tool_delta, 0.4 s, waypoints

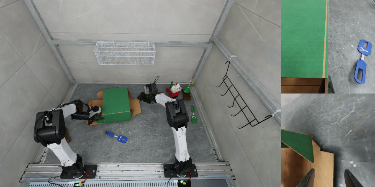R 15 828 646, -60 69 41, 79 60 13, 47. L -256 792 435, 86 49 12, 16 -3 -99, 2. Camera 876, 2 76 65, 100 -2 0

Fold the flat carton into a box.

R502505514498502499501 L491502504498496500498
